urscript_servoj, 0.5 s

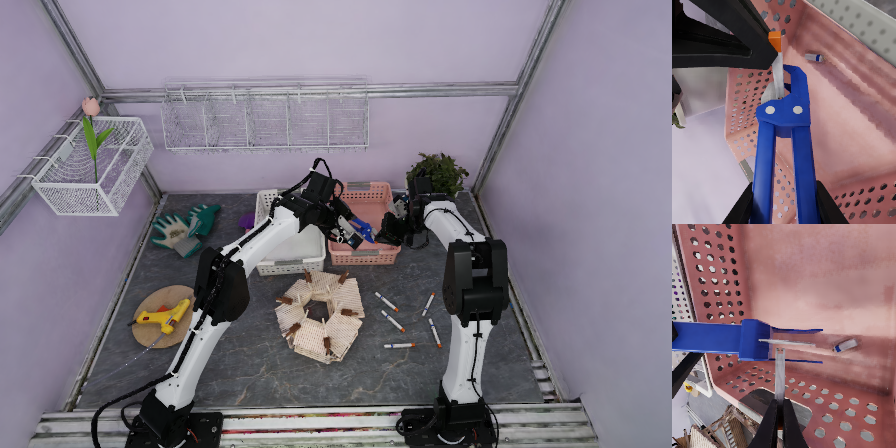R joints 3 118 95 -49 -34 18, 455 -182 100, 23 58 -78, -9 -78 -61, 6. L joints -36 144 136 -39 15 108, 505 -102 120, 40 -60 -70, -36 60 -72, 39. Camera -136 -53 874, 64 -1 -77, -2 -100 0
servoj([0.0582, 2.0616, 1.6655, -0.8555, -0.6009, 0.3120]) # right
rq_move(239) # right
servoj([-0.6209, 2.5113, 2.3786, -0.6752, 0.2646, 1.8833]) # left
rq_move(149) # left

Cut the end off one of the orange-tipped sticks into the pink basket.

rq_move(255) # right
servoj([-0.6211, 2.5202, 2.4046, -0.6895, 0.2586, 1.8767]) # left
rq_move(128) # left
